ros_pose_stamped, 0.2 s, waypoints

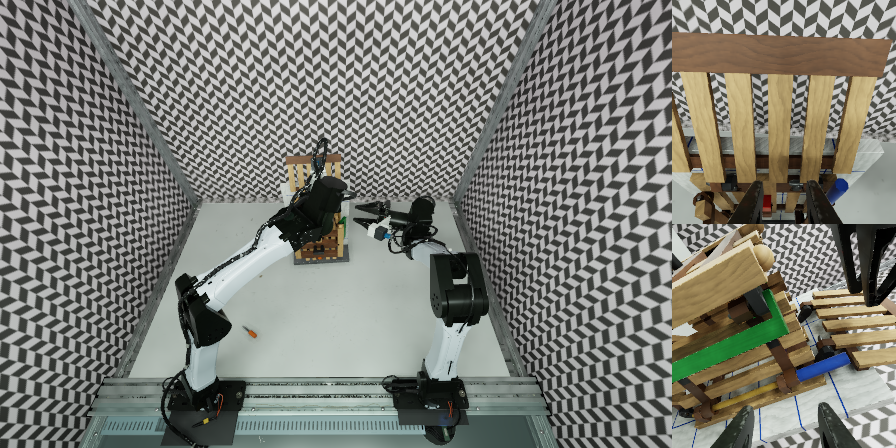R 439 -121 262, 22 98 5, 37 -13 92, 38. L 447 -13 361, 94 5 -33, 6 -100 3, 25. Camera -113 -59 887, 63 1 -77, 0 -100 -1
right_pose: {position: {x: 0.4389, y: -0.1209, z: 0.2623}, orientation: {x: -0.209, y: -0.657, z: -0.721, w: 0.065}}
right_gripper: {position: 0.0378}
left_pose: {position: {x: 0.4470, y: -0.0134, z: 0.3613}, orientation: {x: -0.814, y: -0.034, z: -0.580, w: 0.004}}
left_gripper: {position: 0.0254}

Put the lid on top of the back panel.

right_pose: {position: {x: 0.4388, y: -0.1209, z: 0.2623}, orientation: {x: -0.210, y: -0.657, z: -0.721, w: 0.066}}
right_gripper: {position: 0.0380}
left_pose: {position: {x: 0.4374, y: -0.0057, z: 0.3773}, orientation: {x: -0.812, y: -0.021, z: -0.583, w: 0.011}}
left_gripper: {position: 0.0249}
